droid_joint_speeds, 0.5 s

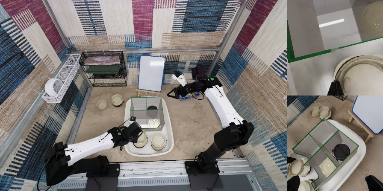R joints 9 93 101 -63 -39 -17, 370 -143 311, 34 69 -64, 69 -64 -33, 92. L joints -57 66 41 -40 -20 -37, 189 120 108, 49 -15 -86, -27 -96 2, 1. Camera -138 43 891, 64 0 -77, -3 -100 -2

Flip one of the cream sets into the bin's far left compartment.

[0.08, 0.08, 0.30, -0.15, 0.06, 0.10, 0.00, 0.01, -0.06, 0.26, -0.28, 0.00, 0.01, 1.00]
